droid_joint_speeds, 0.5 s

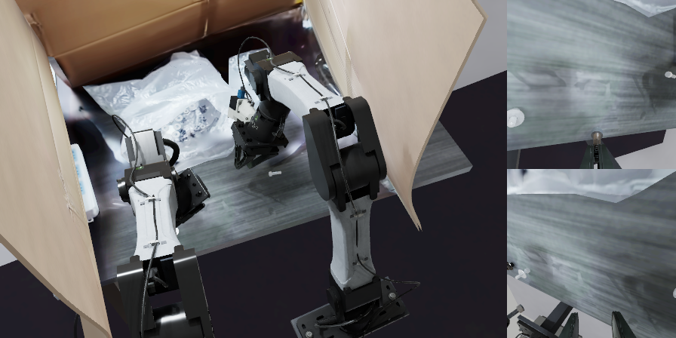R joints -2 113 86 -68 -26 -3, 349 -87 76, -7 44 -90, -2 -90 -44, 27. L joints -10 86 57 -45 21 -21, 295 37 93, 19 -41 -89, 9 -90 43, 5. Camera -188 130 1048, 46 -20 -86, -41 -91 0

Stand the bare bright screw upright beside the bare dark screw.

[0.01, -0.03, -0.05, 0.09, 0.28, -0.62, 0.71, -0.10, 0.12, 0.10, -0.11, -0.19, -0.04, 1.00]
